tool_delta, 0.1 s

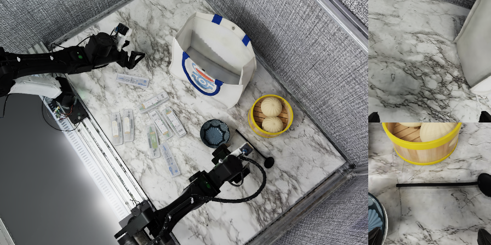R 191 1064 162, 54 65 53, 67 5 -74, 88. L -195 1049 578, 67 55 50, 70 -23 -68, 93. Camera 1167, 0 97 26, 100 0 0

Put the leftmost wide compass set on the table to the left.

R496491492506474507490 L467509469510475479492
